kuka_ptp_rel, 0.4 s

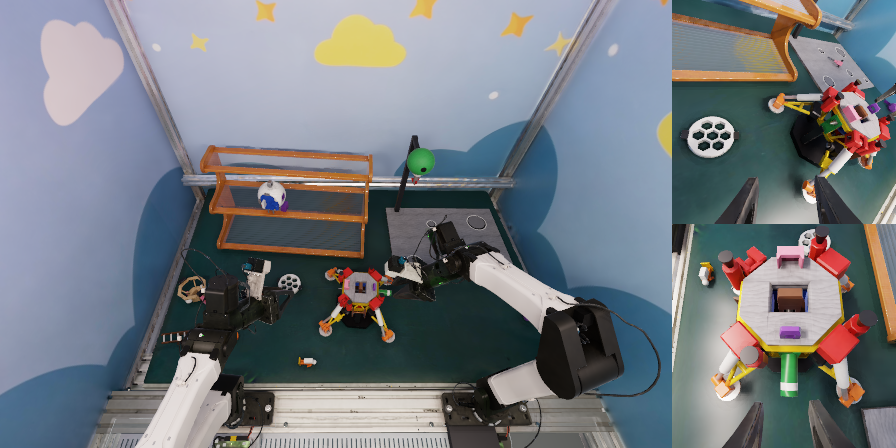R joints 19 84 59 -45 -38 -61, 256 -106 139, 4 66 -75, 100 -7 -1, 32. L joints -5 39 22 -16 33 -11, 232 191 159, 65 -61 -46, -42 -79 45, 42. Camera -138 74 882, 64 -2 -77, 0 -100 2

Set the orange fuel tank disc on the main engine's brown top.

R: PTP_REL {A1 0.05, A2 0.05, A3 -0.03, A4 0.03, A5 0.09, A6 -0.01}
R: GRIP(33.2)
L: PTP_REL {A1 -7.27, A2 -3.60, A3 3.96, A4 -16.45, A5 -21.48, A6 -21.36}
L: GRIP(49.8)
